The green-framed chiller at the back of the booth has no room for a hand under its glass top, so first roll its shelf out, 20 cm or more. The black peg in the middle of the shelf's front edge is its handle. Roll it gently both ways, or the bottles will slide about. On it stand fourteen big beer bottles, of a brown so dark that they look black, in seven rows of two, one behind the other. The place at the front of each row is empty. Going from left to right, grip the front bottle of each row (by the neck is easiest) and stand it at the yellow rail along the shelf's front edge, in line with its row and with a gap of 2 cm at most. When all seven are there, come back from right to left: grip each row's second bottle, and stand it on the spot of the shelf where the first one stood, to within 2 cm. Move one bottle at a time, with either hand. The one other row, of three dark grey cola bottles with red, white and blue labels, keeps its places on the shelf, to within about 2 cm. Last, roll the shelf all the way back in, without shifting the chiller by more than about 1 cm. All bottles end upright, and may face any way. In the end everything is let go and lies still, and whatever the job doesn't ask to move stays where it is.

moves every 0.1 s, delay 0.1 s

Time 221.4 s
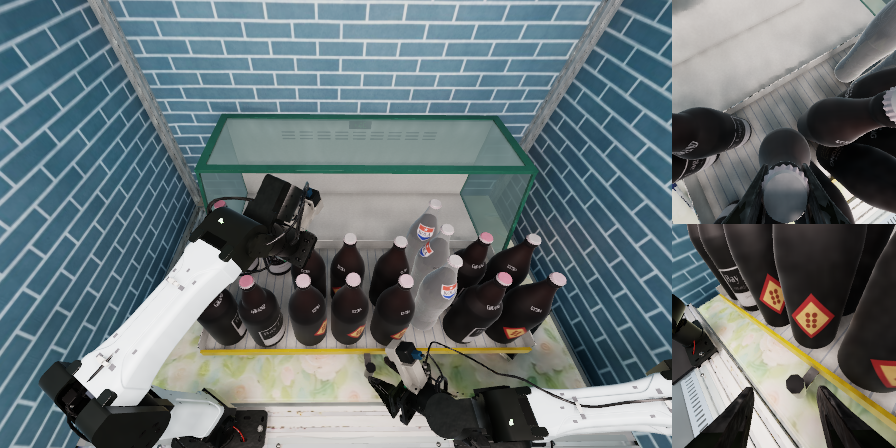C550 R523664288431546556570521568055 L485626343532580551585499448029

L490536482485500508490
L490535483485500508490
L491535484484500508490
L495518491491500505532
L499502497498501501532
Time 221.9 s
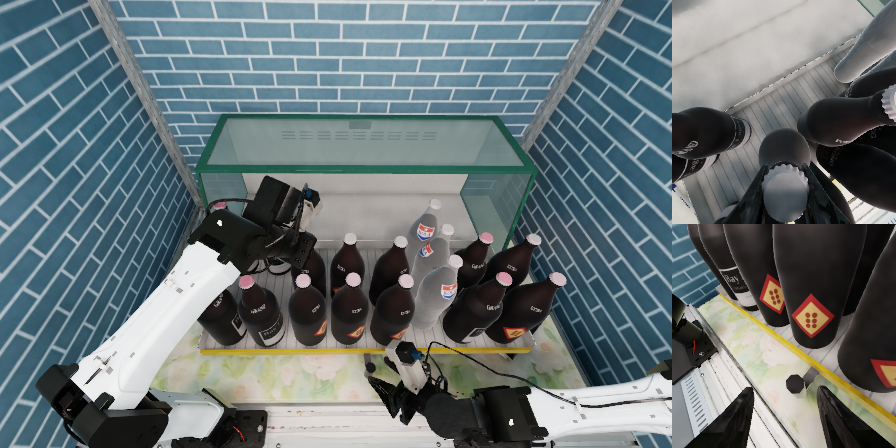C550 R523664288431546556570521568055 L485626342533579552585499448034

L499492498500501499526
L496485494500500499500
L490474493503500499500
L485464494506499497500
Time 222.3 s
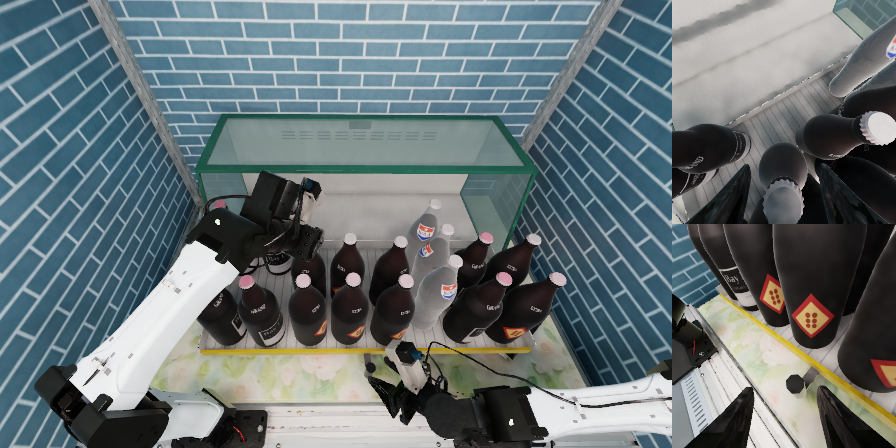C550 R523664288431546556570521568055 L487618346538571559585498447060

L473473500504494499500
L463485505501490501500
L464500506496489503500
L462510508494488504500
